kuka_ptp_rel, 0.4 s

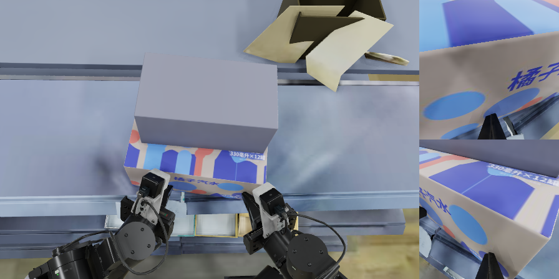R joints 39 34 71 -55 11 3, 167 -131 59, 84 44 -32, 46 -89 0, 0. L joints -67 52 71 -47 -32 -22, 190 23 37, 79 -47 -39, -48 -88 8, 0. Camera 1 -6 708, 41 -8 -91, -3 -100 7

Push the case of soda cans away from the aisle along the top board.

R: PTP_REL {A1 0.02, A2 2.03, A3 0.16, A4 1.50, A5 3.30, A6 1.70}
L: PTP_REL {A1 0.95, A2 2.25, A3 1.04, A4 0.72, A5 -1.59, A6 1.69}
L: GRIP(0.5)
